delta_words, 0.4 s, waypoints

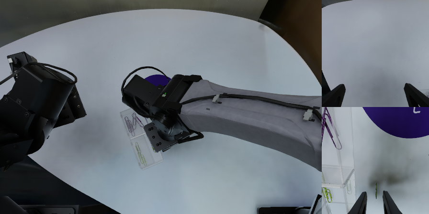R 19 573 139, -2 100 1, 88 2 47, 26. L -240 465 193, -23 77 60, 94 1 34, 92. Camera 599, 0 93 37, 100 0 0

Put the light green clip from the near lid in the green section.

R right 5 down 19 near 4 tipnear 1 tipright 2 close 5 L right 0 open 1
